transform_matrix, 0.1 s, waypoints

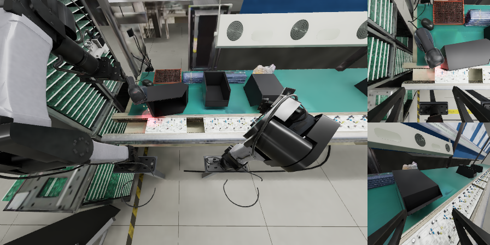R 264 -500 156, 76 -64 -15, -62 -77 17, 88. L 274 270 300, 47 -1 -88, 0 -100 1, 92. Camera -99 -27 565, 52 1 -85, 0 -100 -2
right matrix: 0.222 -0.617 0.755 0.264 0.036 -0.769 -0.638 -0.500 0.974 0.168 -0.149 0.156; gripper: 0.088
left matrix: 0.883 0.005 0.469 0.274 0.011 -1.000 -0.011 0.270 0.469 0.015 -0.883 0.300; gripper: 0.092

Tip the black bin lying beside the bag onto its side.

right matrix: 0.104 -0.562 0.820 0.269 -0.117 -0.826 -0.551 -0.507 0.988 -0.038 -0.152 0.160; gripper: 0.092
